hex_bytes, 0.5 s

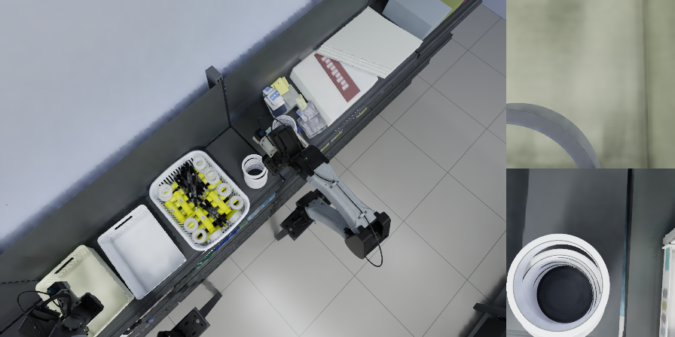R 55 909 327, -39 86 32, 68 4 73, 30. L -499 954 -128, -27 93 26, 72 1 70, 9. Camera 1083, 0 95 30, 100 0 0

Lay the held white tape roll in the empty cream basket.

7FC7FE8027FE801800ADD7FD7FF7FF801805809FFF
